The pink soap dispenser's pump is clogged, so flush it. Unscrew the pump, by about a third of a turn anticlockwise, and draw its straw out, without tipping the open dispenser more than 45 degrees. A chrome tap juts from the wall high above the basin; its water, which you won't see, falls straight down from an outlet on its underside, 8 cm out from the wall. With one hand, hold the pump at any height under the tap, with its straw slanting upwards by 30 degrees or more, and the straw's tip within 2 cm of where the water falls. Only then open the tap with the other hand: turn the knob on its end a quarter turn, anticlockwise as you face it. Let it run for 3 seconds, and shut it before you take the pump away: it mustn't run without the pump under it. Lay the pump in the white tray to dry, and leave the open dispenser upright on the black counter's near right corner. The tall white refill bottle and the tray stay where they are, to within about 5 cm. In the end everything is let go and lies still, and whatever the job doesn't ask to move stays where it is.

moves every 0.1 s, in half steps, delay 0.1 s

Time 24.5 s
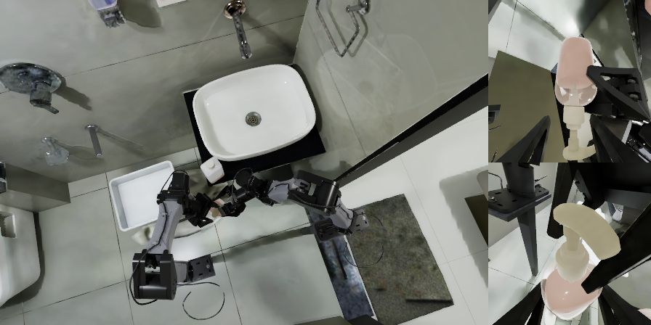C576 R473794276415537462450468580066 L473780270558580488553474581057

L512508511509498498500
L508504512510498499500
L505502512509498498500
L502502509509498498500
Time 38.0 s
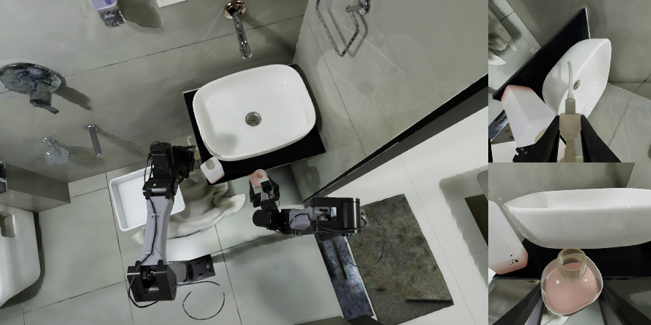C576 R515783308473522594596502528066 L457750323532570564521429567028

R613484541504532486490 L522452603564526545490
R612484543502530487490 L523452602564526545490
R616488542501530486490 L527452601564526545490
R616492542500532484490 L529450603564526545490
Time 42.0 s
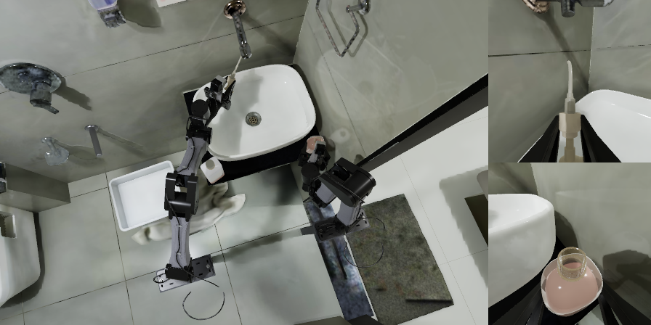C576 R571785343522520595597499477066 L488745390551494586586506449028

R502508499 L497482500507500499490
R502508499 L497492500
R502508499 L497498500
R502508499 L496504501
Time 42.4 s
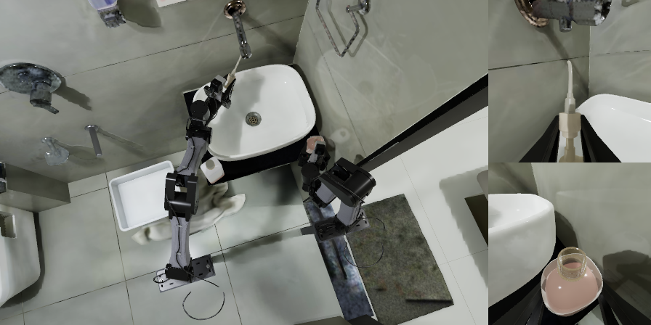C576 R571785343522520595597499477066 L488742389552489585586508449028

R502508499 L496506501
R502508499 L496506501
R502506499 L497506500
R502506499 L498506501
R502506499 L498506501
R502506499 L498506501
R502506499 L500504500
R502506499 L500504500
R502506499496500498519 L500506500
R502506499496500498519 L500506500
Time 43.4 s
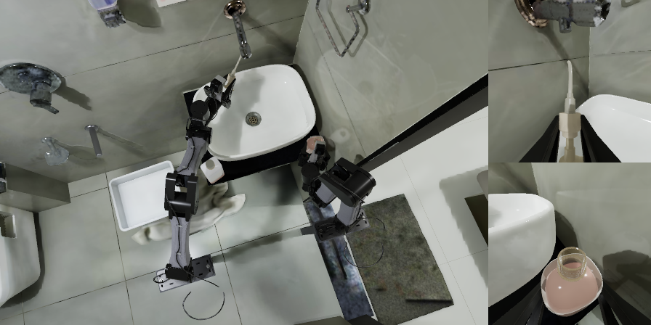C576 R571785343522520595597499478066 L488741389552489585586508449028

R502506499497500500517 L500506500
R496492501 L498506501
R494486502508500506500 L500504500
R495484504508500506500 L500504500
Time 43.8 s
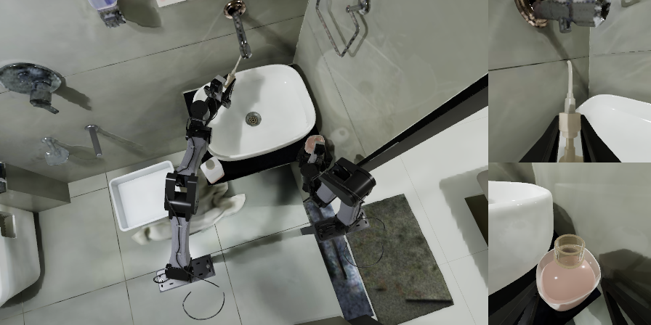C576 R572788342523524594597494478083 L488742389552489585586508449028

R495484504508500506500 L500504500
R495484504508500506500 L500504500
R494472500504500507500
R493462492498500507500
R495440483490500506500
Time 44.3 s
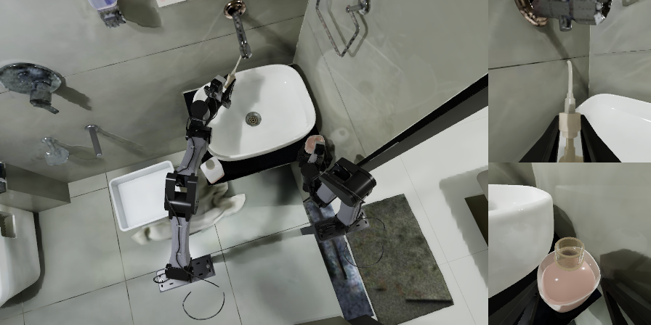C576 R571786343523523595597496478083 L488742389552490585586508449028

R496436471481500506500
R492428464470500505500
R485422462461500505500
R475424477470496511500
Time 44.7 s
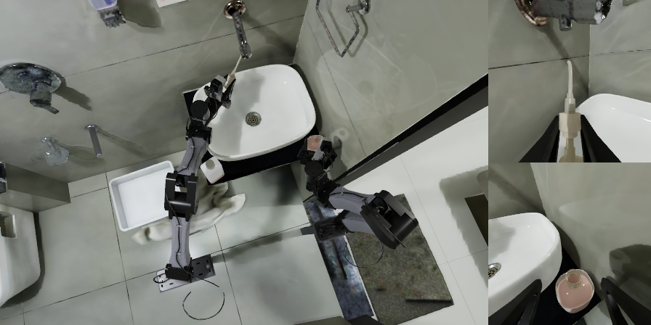C576 R569768341519523595597507479083 L488742389552490585586508449028

R465422491480494520500
R456424504491490529500
R448434516499490535500
R439434524506486540500
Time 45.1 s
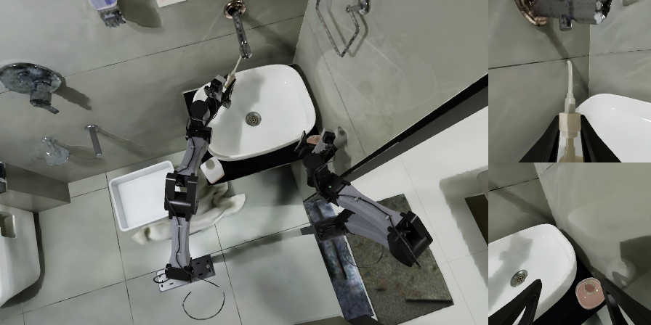C576 R563753342513528595596519481083 L488742389552490585586508449028

R428424534512486548500
R419422541515484551500
R412414548519486558500
R410410552521486561500
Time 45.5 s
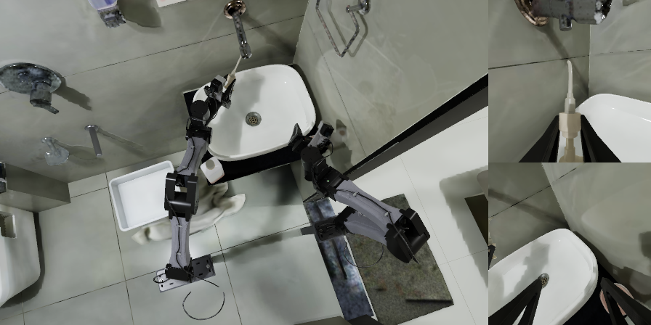C576 R554747347503527596593536487083 L488742389552490585586508449028

R412408551524486561500
R429420541522488552500
R429420541522488552500
R426416543523488554500
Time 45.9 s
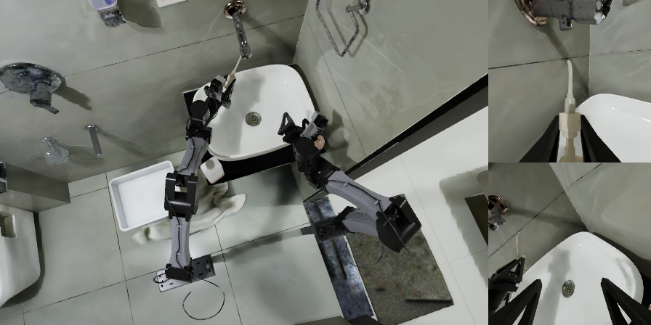C576 R543740355492520598582557495083 L488742389552490585586508449028

R435420538521490548500
R434418540522488550500
R429416541525488553500
R437422537522488547500
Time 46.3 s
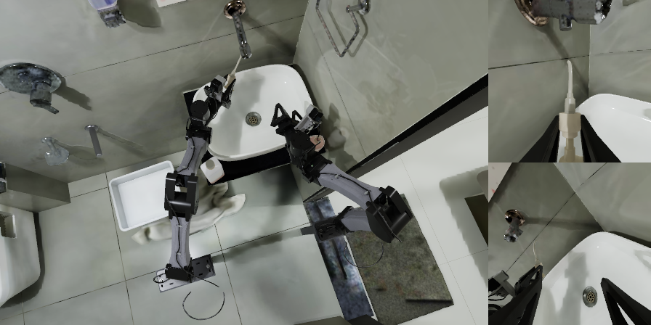C576 R534734361487511598571571502083 L488742389552490585586508449028

R434420540522488550500
R431414539523486554500
R441418533522488547500
R437422531524486548500
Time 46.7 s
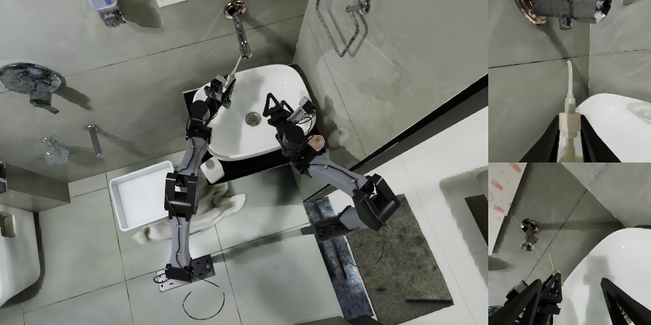C576 R527730367483503598558581508083 L488742389552490585586508449028

R434420534525486553500
R442424527521486545500
R443426523523486544500
R449426518521486543500
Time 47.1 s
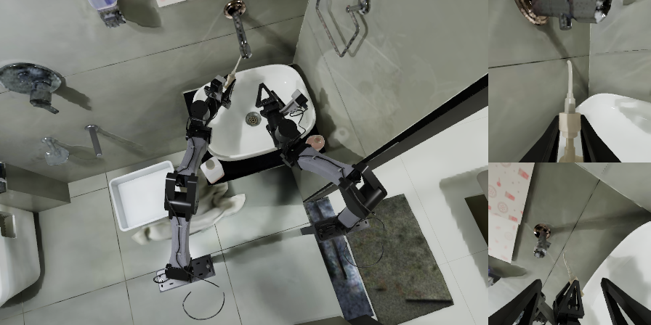C576 R519725374480492598542589516083 L488742389552490585586508449028

R448428522521486543500
R455440515518488535500
R461446510516488531500
R464446508515488527500
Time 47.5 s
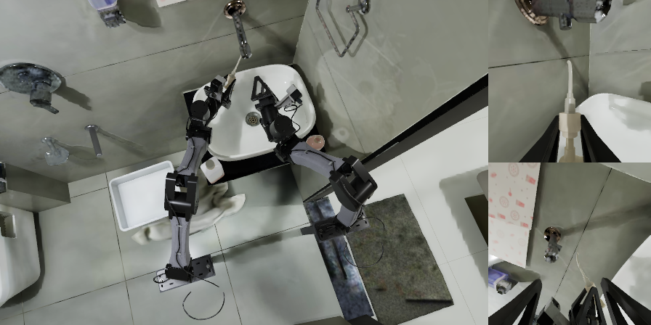C576 R514721377479483596530593522083 L488742389552490585586508449028

R466450506514488525500
R467454505513488524500
R469458504511490522500
R472462501510490518500
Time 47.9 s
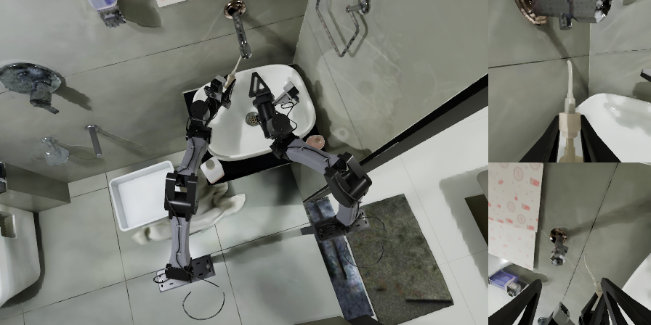C576 R511718380479477595521594527083 L488742389552490585586508449028

R473464500509490516500
R472464501509490516500
R472464501510490515500
R473468500509490513500
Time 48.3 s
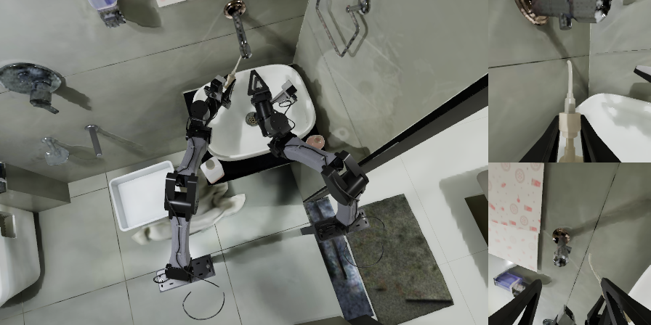C576 R510717380479475595517594528083 L488742389552490585586508449028

R478472496506490510500
R482472495506492510500
R482470495508492509500
R482470495507492508500
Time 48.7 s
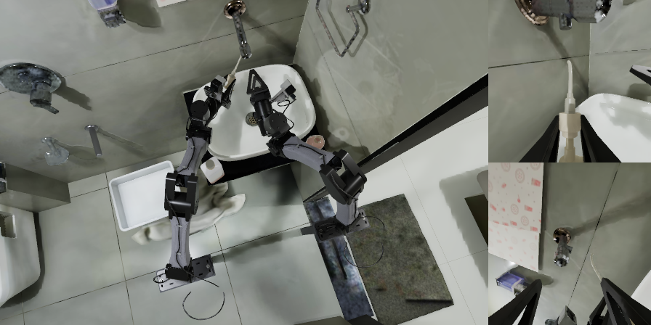C576 R509716381479474594514594530083 L488742389552490585586508449028

R485476495505492506500
R489488496503496503500
R494496500
hold
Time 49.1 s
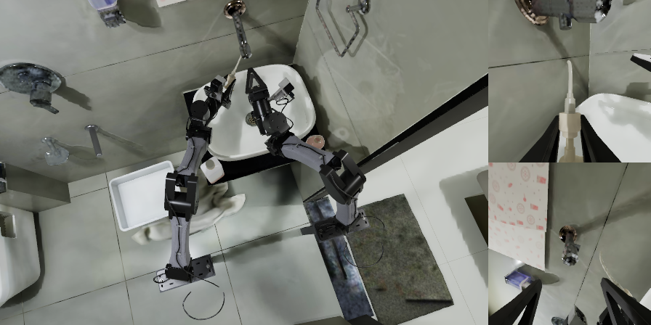C576 R507713380477471593511594532083 L488742389552490585586508449028

hold
hold
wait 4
R498496515500500500477 L499498498
R491490529500500500477 L497500497
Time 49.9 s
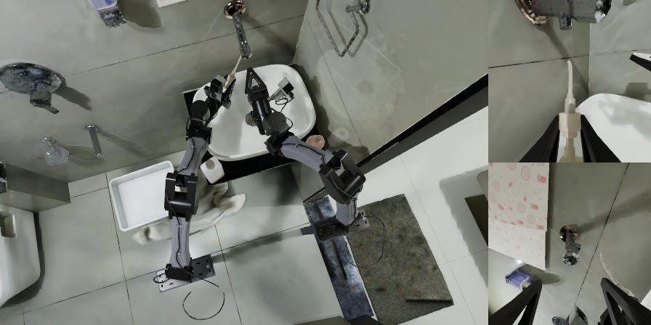C576 R506712380477470593511594533079 L488742389552490585586508449028

R484486549499500498487 L497500497
R482492556 L497494497
R490506552493500492500 L499488496
R495516549491502492500 L499486496
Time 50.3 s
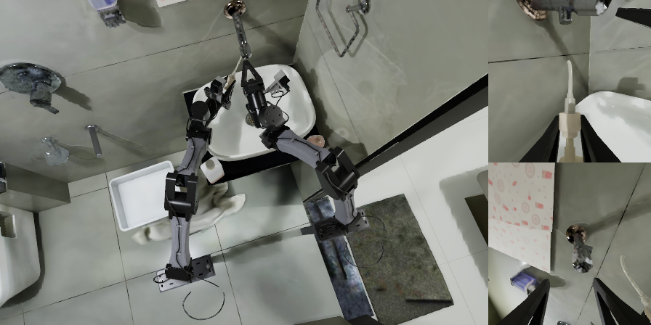C576 R503706385477466591507593536061 L488744389552492585586507449028

R496520546489502491500 L499486496
R493518543491500492500 L499480496
R496518538491500492500 L499480496
R502512536493500492500 L500480494
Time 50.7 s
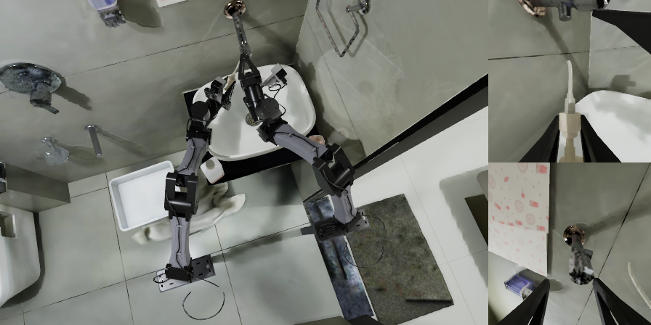C576 R500706390477467592507593535061 L488745389552492585586507449028

R505512530493502492500 L500480494
R504516529492502494500 L500478494
R501516528492502494500 L500476494
R501514531492502494500 L499476496
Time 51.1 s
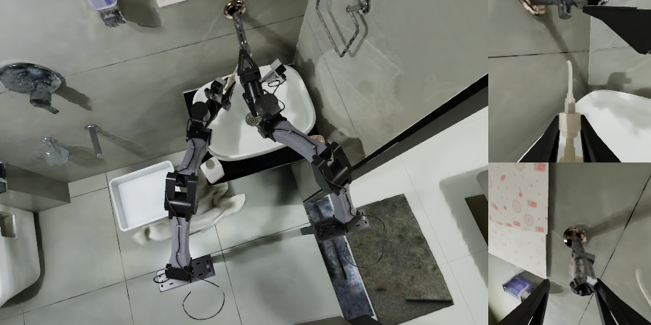C576 R500705393477467592507593535061 L488745389552492585586507449028

R502516527492502494500 L499480496
R507518523493502492500 L500490497
R507520517493502492500
R509520516493502492500 L500508500
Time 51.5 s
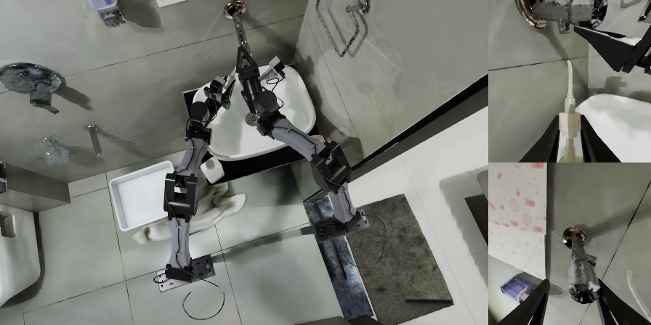C576 R499705394477467592507593535061 L488741388552489585586508449028

R509520516493502492500 L500510500
R509520516493502492500 L500508500
R508518515493502495500 L500508500
R505512509496500495500 L498506501
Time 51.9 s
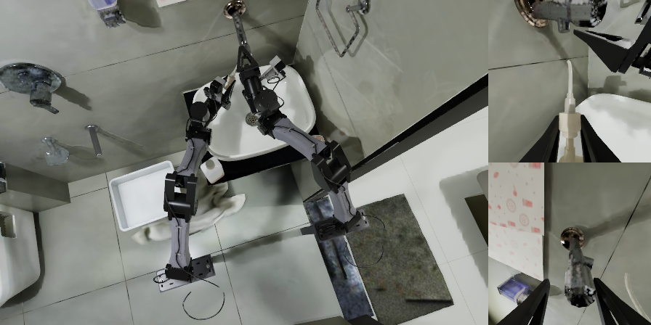C576 R500706396477469592509594534061 L488742388552490585585508449028

R500508503 L498506501
R497504500 L498504501
L498504501
L498504501
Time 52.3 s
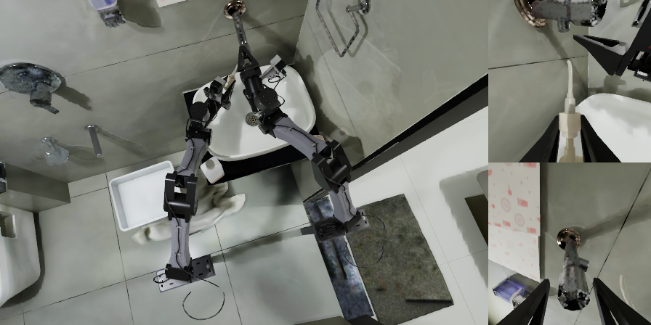C576 R500707396476471593511594532061 L488742388552490585585508449028

L498504501
L498504501
L498504501
L498504501
L498504501
hold
R500502500500500500460 L498504501
R500504500500500500460
R500504500498500501460
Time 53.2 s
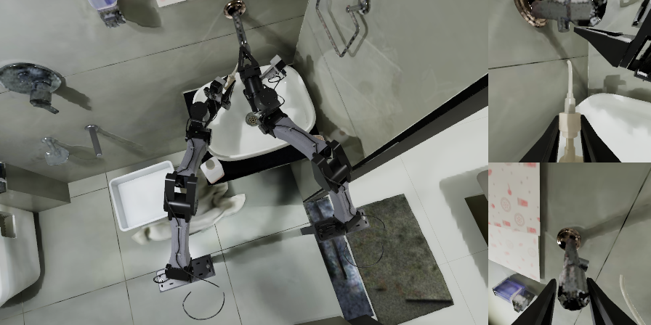C576 R500707397476471593511594532033 L488742388552490585585508449028

R502500499501500502468
R502500499501500502468
R502500499501500502468
R502500499509510476490
R502500499516518451490
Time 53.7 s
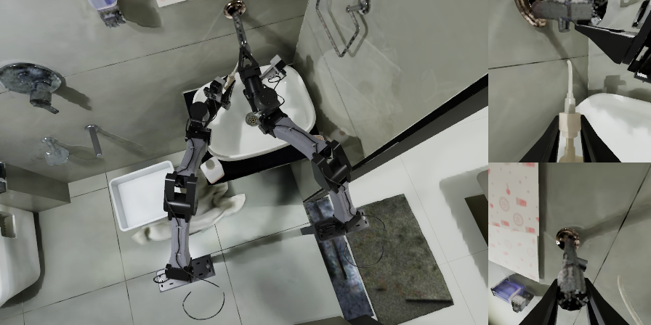C576 R500707397476471593512594532033 L488742388552490585585508449028

R502500499527532412490
R502500499535540385490
R500498497541548365490
R500498497544550355490
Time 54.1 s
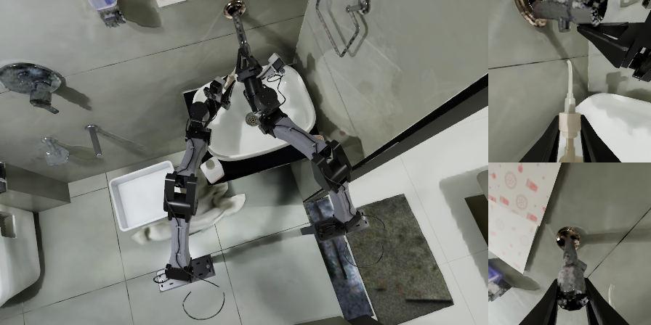C576 R500708397476470592554575538033 L488742388552490585585508449028

R500496497545552351490
R497494497545550349490
R496494495542546362490
R496494495539540375490
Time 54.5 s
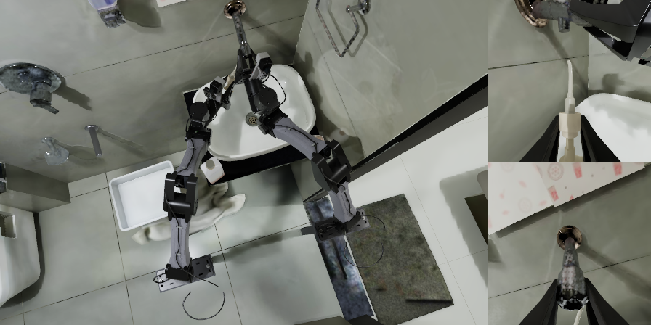C576 R500709397476468592594516530033 L488742388552490585585508449028

R493494495531530401490
R492494494525522422490
R492494494518512447490
R489492494512506465490
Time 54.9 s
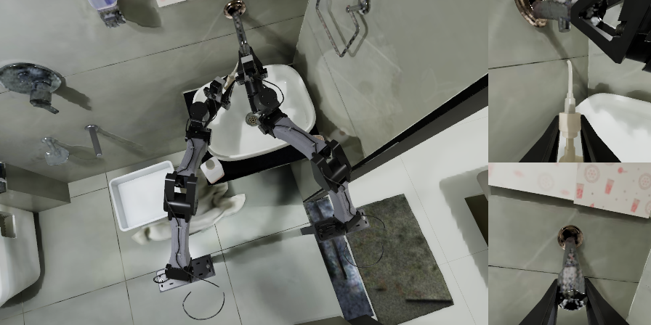C576 R500709397476468592596481519033 L488742388552490585585508449028

R489494494512504465490
R489494494512504468490
R489494494512504468490
R489492494512504468490
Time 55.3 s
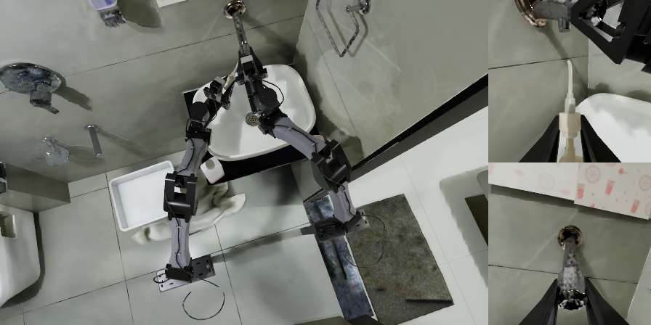C576 R500709397476468592596480518033 L488742388552490585585508449028

R490494495511504470490
R489494494511504470490
R489494494511504470490
R489494494509504471490
